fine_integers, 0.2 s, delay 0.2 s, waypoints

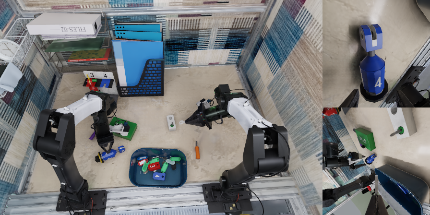R 265 -159 159, 4 85 -53, -38 -48 -79, 3. L 204 210 69, -48 -1 -88, -80 -40 44, 51. Camera -148 -19 889, 56 -3 -83, -6 -100 0
26516,-15917,15880,-20886,4359,1877,316,20354,21020,6893,23471,-15298,-5886,5104

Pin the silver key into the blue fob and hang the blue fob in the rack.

26521,-15917,15887,-20834,4234,1857,0,19366,20893,3136,23468,-15275,-5811,5150
